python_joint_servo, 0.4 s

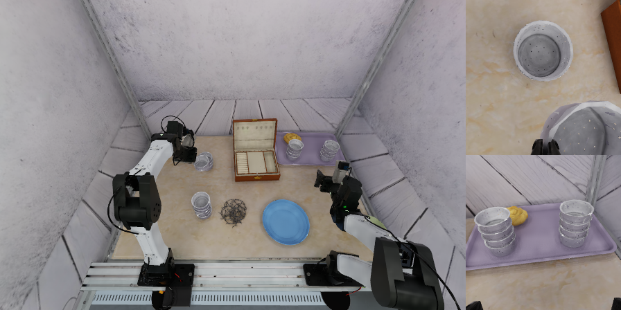R joints -8 67 19 32 -1 1, 354 -359 166, 95 -15 -28, -15 -99 0, 92. L joints -2 106 90 -49 15 4, 441 243 163, 40 -27 -88, -22 -96 19, 5. Camera -121 50 851, 65 1 -76, 0 -100 -1
right.servo_j([-0.148, 1.164, 0.324, 0.566, -0.012, 0.012])
right.gripper.move(0.092)
left.servo_j([-0.042, 1.844, 1.566, -0.858, 0.263, 0.078])
left.gripper.move(0.005)

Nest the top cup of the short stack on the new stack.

left.servo_j([-0.057, 1.405, 1.255, -1.019, 0.338, 0.234])
left.gripper.move(0.000)
